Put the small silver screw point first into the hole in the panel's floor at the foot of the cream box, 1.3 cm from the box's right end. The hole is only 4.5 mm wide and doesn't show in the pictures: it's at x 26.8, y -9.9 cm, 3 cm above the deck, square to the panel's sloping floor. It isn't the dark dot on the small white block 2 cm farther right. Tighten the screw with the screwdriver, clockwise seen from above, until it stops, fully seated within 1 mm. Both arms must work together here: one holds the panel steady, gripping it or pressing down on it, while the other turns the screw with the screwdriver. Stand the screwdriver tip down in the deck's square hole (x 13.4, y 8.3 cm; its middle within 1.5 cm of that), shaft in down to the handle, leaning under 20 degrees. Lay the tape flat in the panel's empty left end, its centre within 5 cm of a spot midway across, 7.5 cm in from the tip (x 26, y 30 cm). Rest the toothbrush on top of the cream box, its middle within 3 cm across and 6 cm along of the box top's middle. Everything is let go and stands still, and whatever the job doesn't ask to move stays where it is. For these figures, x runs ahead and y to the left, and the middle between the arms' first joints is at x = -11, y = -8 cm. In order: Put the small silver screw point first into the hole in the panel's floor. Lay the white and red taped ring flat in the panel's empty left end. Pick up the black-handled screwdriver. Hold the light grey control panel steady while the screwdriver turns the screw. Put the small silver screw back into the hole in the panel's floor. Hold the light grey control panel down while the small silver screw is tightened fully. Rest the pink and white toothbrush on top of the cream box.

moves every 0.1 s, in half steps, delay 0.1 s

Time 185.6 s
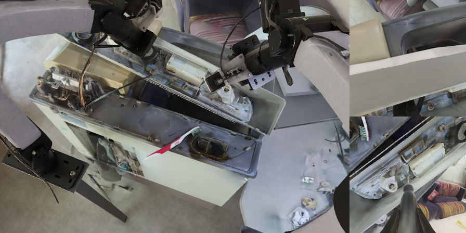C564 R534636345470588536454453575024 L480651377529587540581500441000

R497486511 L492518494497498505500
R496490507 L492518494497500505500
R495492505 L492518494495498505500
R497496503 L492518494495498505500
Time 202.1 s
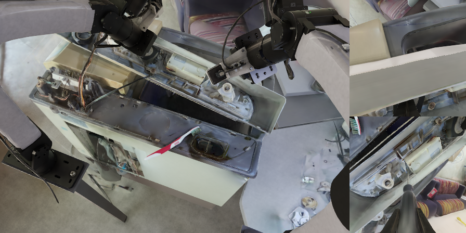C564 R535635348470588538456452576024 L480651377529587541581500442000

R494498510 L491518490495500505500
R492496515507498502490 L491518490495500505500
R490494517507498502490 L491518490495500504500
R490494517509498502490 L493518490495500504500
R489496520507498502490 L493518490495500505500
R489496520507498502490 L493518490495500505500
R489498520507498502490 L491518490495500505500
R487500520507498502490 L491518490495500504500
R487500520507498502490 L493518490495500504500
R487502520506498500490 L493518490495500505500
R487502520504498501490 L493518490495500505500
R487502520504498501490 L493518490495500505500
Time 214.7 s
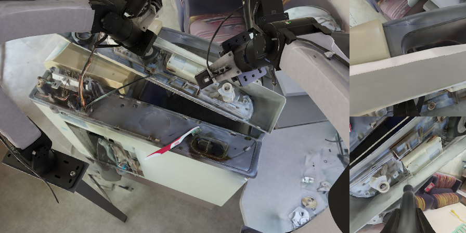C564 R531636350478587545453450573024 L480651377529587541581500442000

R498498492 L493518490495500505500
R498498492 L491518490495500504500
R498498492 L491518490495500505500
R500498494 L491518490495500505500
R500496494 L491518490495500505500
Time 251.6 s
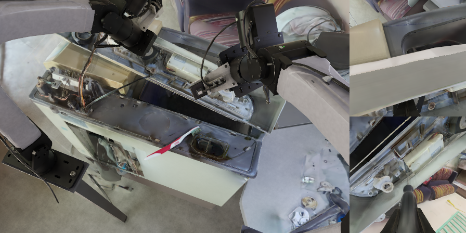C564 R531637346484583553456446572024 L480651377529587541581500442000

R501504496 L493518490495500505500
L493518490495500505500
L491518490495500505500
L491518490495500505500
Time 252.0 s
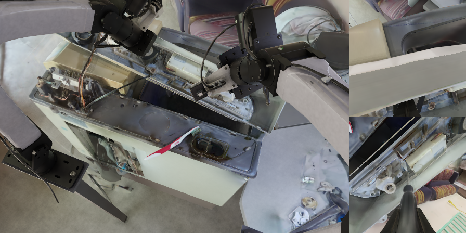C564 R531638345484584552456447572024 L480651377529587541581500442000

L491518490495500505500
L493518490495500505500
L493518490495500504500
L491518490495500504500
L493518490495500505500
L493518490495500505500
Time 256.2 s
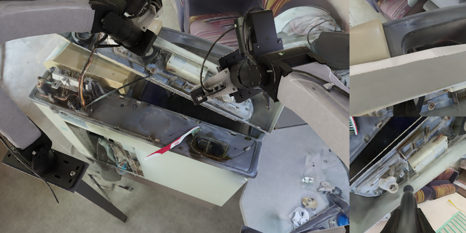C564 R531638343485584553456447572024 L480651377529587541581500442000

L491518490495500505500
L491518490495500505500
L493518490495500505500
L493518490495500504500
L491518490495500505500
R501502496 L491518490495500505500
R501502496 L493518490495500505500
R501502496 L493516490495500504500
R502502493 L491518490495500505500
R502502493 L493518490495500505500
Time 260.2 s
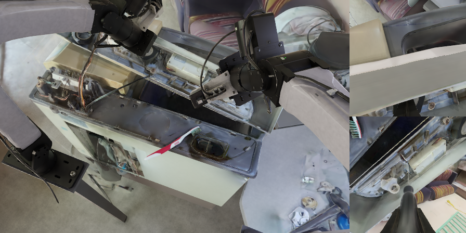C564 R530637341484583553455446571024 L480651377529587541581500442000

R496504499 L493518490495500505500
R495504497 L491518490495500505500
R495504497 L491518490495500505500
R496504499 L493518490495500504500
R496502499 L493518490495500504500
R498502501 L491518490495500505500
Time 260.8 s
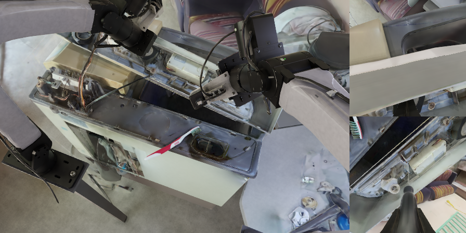C564 R530637341484583553455446571024 L480651377529587541581500442000

R498504501 L491518490495500505500
R498502501 L493518490495500505500
L493518490495500504500
L491518490495500505500
L491518490495500505500
L493518490495500505500
L493518490495500504500
L491518490495500505500
L491518490495500505500
L491518490495500505500
L493518490495500505500
R501502502 L493518490495500505500
R501502504 L491518490495500505500
R501500504 L493518490495500505500
R501500504 L493518490495500505500
R504500505 L491518490495500505500
R504498505 L493518490495500505500
R504498505 L493518490495500505500
R505498505 L493518490495500505500
R506498507 L491518490495500505500
R506496507 L491518490495500505500
R508496506500502500490 L491518490495500505500
R508496506 L493518490495500505500
R508494506 L491518490495500505500
R508494506 L491516490495500504500
R510494506 L491518490495500505500
R510492506502504499490 L493518490495500505500
R510492506 L493518490495500504500
R510492506 L491518490495500505500
R512490507 L491518490495500505500
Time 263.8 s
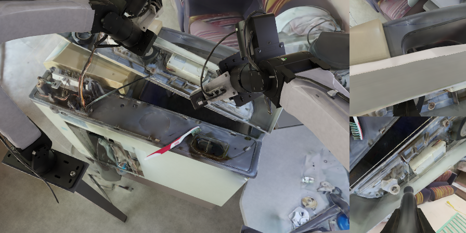C564 R530637341483583553455446571024 L480651377529587541581500442000

R510490506 L493518490495500505500
R507490504 L493518490495500504500
R507492504 L493518490495500505500
R507490504 L493518490495500505500
R507490504 L491518490495500505500
R505492505 L491518490495500505500
R505492505 L491518490495500505500
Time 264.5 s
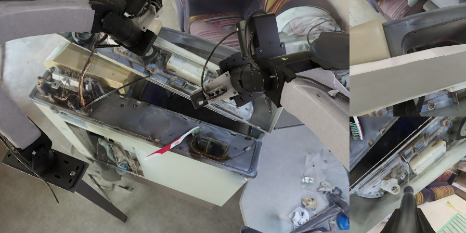C564 R530637341483583553455446571024 L480651377529587541581500442000

R505492505 L491518490495500505500
R505492505 L493518490495500504500
R505494505 L491518490495500504500
R504494505 L493518490495500505500
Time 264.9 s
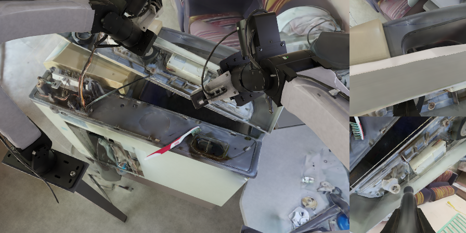C564 R531637341483584552455446571024 L480651377529587541581500442000

R504494505 L493518490495500505500
R504494505 L493518490495500505500
R504494505 L491518490495500505500
R504496505 L491518490495500505500
R504496505 L491518490495500505500
R503496503 L491518490495500504500
R503496503 L493518490495500504500
R503496503 L493518490495500505500
R501496504 L493518490495500505500
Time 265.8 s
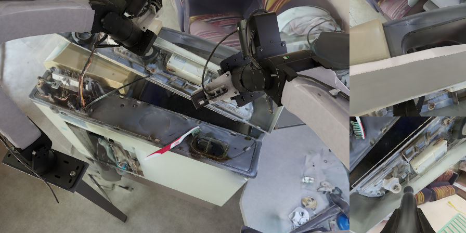C564 R531637340483584552455447572024 L480651377529587541581500442000

R500494506 L491518490495500505500
R500494506 L491518490495500505500
R498494507 L491518490495500505500
R498494507 L493518490495500505500
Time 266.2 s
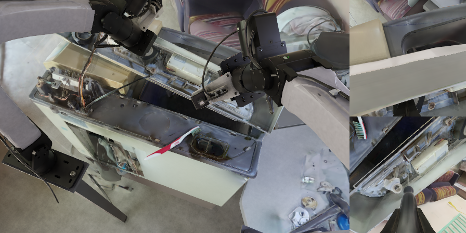C564 R531637340484584551455447572024 L480651377529587541581500442000

R499488502507500502490 L491518490495500505500
R500482500509500502490 L491518490495500505500
R501474496511500503490 L493518490495500505500
R504470493511500503490 L491518490495500505500
R505466482514500504490 L491518490495500505500
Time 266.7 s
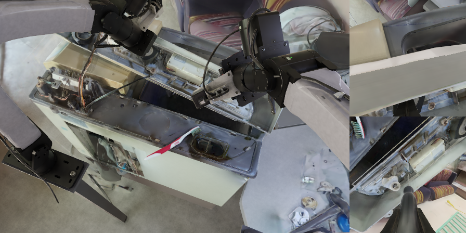C564 R531634340483583554455445571024 L480651377529587541581500442000

R508468475514500504490 L491518490495500505500
R513468465512502505490 L493518490495500504500
R516470462511502503490 L493518490495500504500
R529474456495510504490 L493518490495500505500
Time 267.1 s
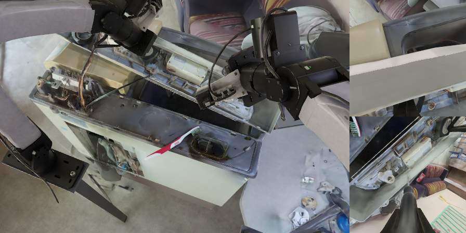C564 R532626337481577561457437565024 L480651377529587541581500442000

R542480451480514504490 L493518490495500505500
R552488450464522506490 L490500488498500501500
R554484447458524508490 L490484486503500497500
R552492440451526510490 L495466481507500494514
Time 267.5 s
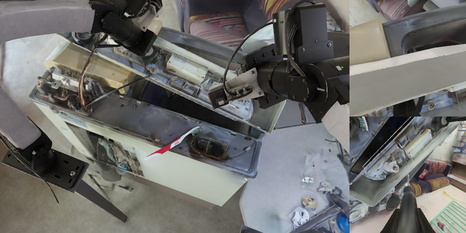C564 R538620332484578560461439569024 L480651377529587541581500442000

R549508432446526513490 L497450476510502491505
R552522425440528515490 L518444462510504493500
R552526419440528517490 L541438453512504492500
R550522413443530520490 L568434447514506492508
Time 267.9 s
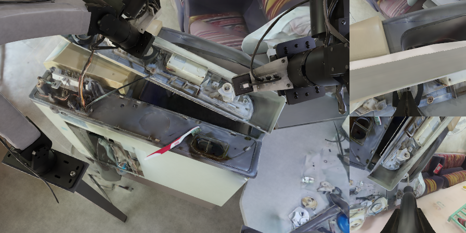C564 R551613326491587548476451584024 L480650374529587540581500441001

R548520412446530522490 L576428452516504489509
R526522428456522521490 L556426476517500487506
R524520431458522520490 L558422484518498484505
R527518428457524523490 L563424480517498487500
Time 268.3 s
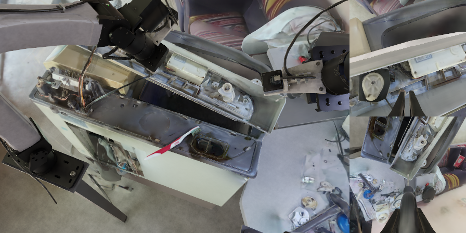C564 R562612317494594535493465593024 L489648364530587539577502436009

R521516442462520521490 L558428484515498487500
R503518458470510519490 L569434479515500487500
R481522470478500517490 L568448477514498490500
R478522479481498514490 L581460471514502490505
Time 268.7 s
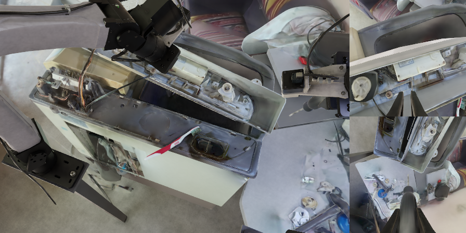C564 R568611311493596526504474596024 L497644360533585541576503435012

R479520485483498513490 L593466468515504487505
R480518487485498513490 L593472478518502482500
R482516488486498510490 L598474485519500480500
R487510491491500507490 L602474492520500476500
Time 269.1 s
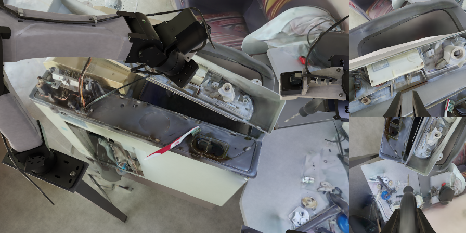C564 R566613310490597522504479598024 L508648353532586541572506431017

R492506494495500504490 L605470497522500473500
R495504497 L585458505519498472500
R498504499 L576462512517498472500
L567464516515498473500
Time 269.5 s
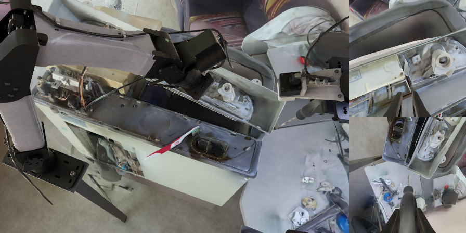C564 R565613309487597519505481598023 L517654350534584543570508429017

L561464516516498475500
L556468513514498477500
L551464513512498478500
L549466513512498478500
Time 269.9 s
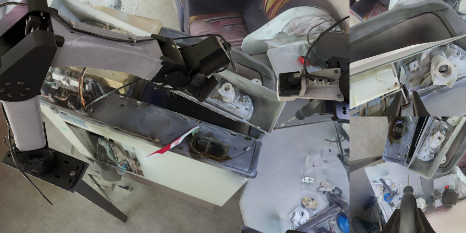C564 R565613309487597519505482598023 L520658352535582544571508430017

L544462510511498478500
L543460511511498478500
L541460511511498480500
L539466512511498480500
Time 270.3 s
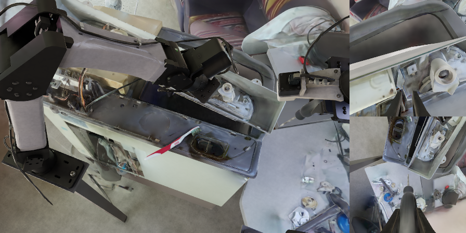C564 R565613309487597519505482598023 L522660352536582545571507430017

L539470512509498481500
L537470512511498480500
L534466511510498483500
L530462510510498483500
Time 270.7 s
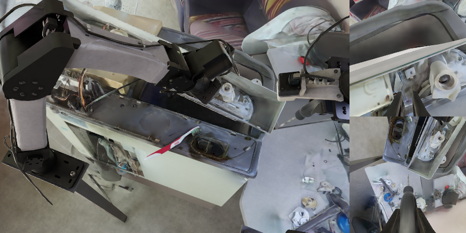C564 R565613309487597519505482598023 L523662353537581545571507430017

L527460509510498485500
L527458509510498483500
L527458509510498483500
L527460507510498485500
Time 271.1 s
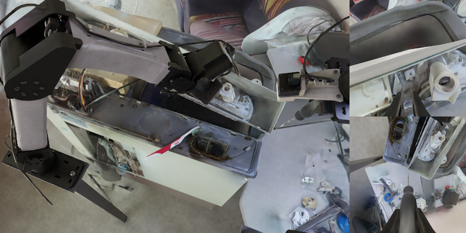C564 R565614309487597519505482598023 L524662353537581545571507430017

L523462506508498485500
L518466503505498488500
L515472500504500491500
L510474499502500493500
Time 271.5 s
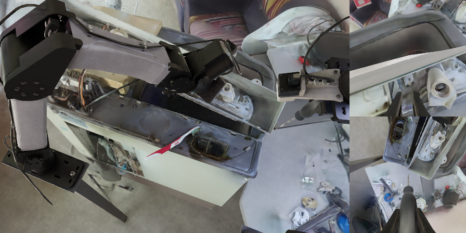C564 R565614309487597518505482598023 L526660354540578548572506431017

L508476500503500495500
L506478500
L505480503
L502482501
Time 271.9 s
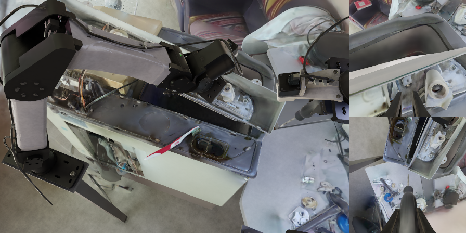C564 R565614309487597518505482598023 L527659354541577549572506431017

L501488502
L498496501
L496502499
L496506499
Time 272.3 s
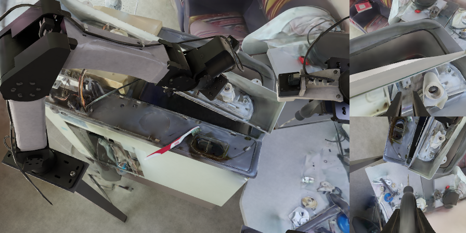C564 R565614309487597518505482598023 L528656354543576549572505431017

L496506499
L496506499
L496506499
L496506499
L496506499
L496506499
L496506499
L498510501
L499516502500502500500
L499520504501502498500
L502526506
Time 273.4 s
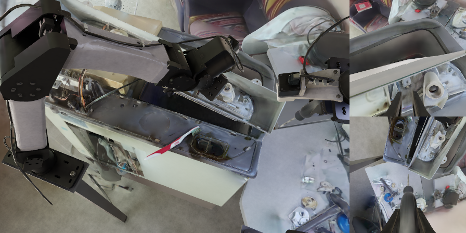C564 R565614309487597518505482598023 L527657354542576549572505431017

L502532506503502497500
L502538506
L500542506504504499500
L500546508
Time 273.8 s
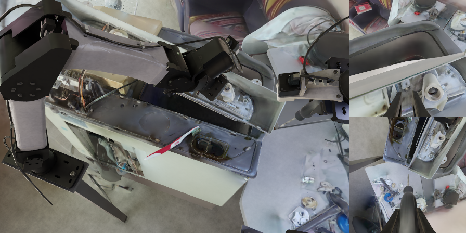C564 R565614309487597518505482598023 L528657354544575550572504431017

L498550509504504501500
L500554508502504501500
L497554505503504503500
L495552505502504506500
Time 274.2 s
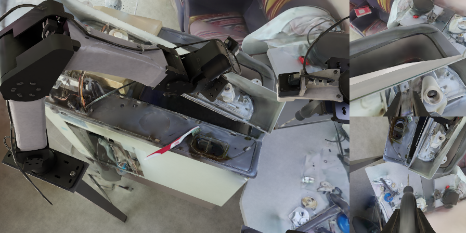C564 R565614309487597518505482598023 L529657355547572551572502430017

L493550504500504506500
L493550504500504508500
L492552502500504508500
L490552503500504508500
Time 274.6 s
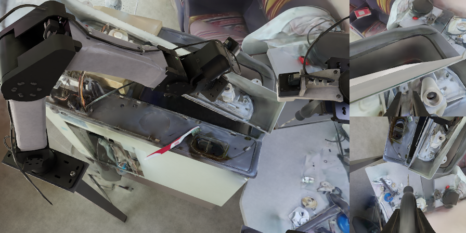C564 R565614309487597518505482598023 L530658355548571551571502430017

L490546503498502509500
L495524504
L502502506
L503494503
